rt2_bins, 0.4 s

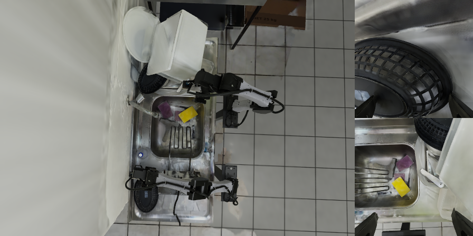R 267 -280 442, 49 -2 -87, -3 -100 1, 92. L 519 231 162, 23 38 -89, -10 -91 -41, 91. Camera 345 -62 1480, 0 -8 -100, -100 -4 0

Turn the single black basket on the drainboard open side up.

0 128 128 128 128 128 128 0 128 151 128 127 131 128 2
